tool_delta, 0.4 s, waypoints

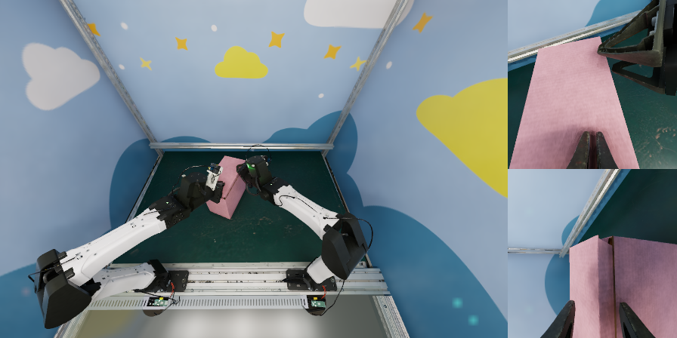R -49 567 453, -51 48 72, 50 84 -21, 39. L -128 564 376, 41 50 76, 88 0 -48, 7. Camera 800, 1 78 63, 100 -2 0

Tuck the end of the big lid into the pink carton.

R524529440498502499521 L473500511500495500499
